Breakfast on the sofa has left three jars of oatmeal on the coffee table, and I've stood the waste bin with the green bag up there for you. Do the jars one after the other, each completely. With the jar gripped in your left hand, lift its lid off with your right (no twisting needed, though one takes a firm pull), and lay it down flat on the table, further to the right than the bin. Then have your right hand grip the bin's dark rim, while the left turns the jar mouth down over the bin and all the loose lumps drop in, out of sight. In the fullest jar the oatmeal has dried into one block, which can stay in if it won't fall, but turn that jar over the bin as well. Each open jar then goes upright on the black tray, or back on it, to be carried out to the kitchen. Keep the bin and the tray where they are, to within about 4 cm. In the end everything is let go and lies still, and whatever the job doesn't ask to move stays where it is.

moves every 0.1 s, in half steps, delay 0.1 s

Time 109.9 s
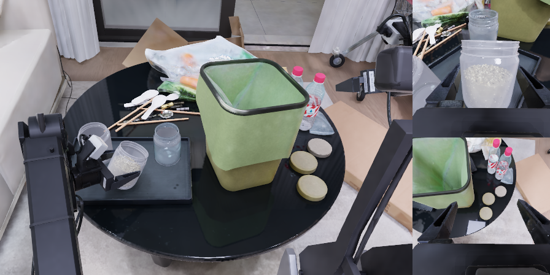C543 R586590391481564574597499525100 L461661394573523564565503424085

L487516486
L489518487
L487520486494498498490
L491520487494498498490
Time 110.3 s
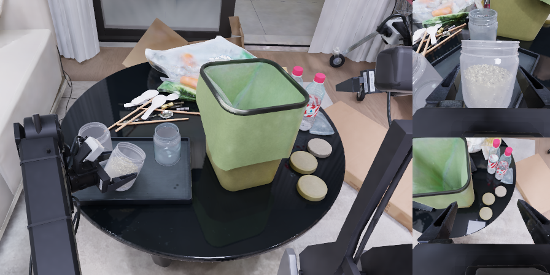C543 R586590391481564574597499525100 L460661393574523563564505423085

L494520490493498496490
L496520491492498498490
L496520491492496498490
L496520493490496497490
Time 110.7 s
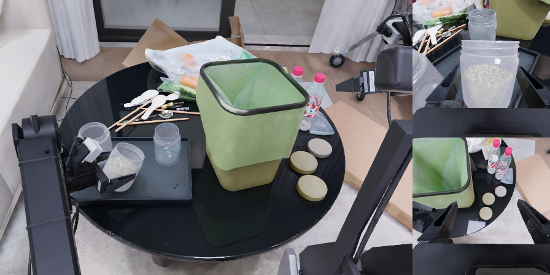C543 R586590391481564574597499525100 L459661393574522563564505423085

L496520493492496498490
L498520493492496498490
L498518493492498498490
L498518493492498498490
L498518493492496498490
L498518493492496498490
L498518493492496498490
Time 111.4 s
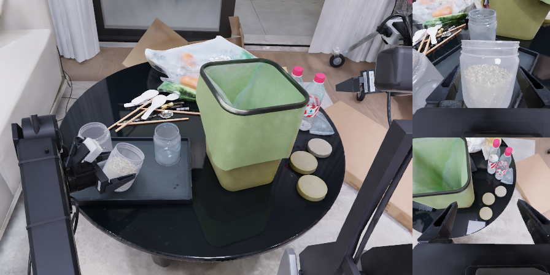C543 R586590391481564574597499525100 L459661393574522563564505423085

L498518493492496498490
L499506496492496498490
L502496501492496498490
L510494507494498498490
L522494512
L520494512
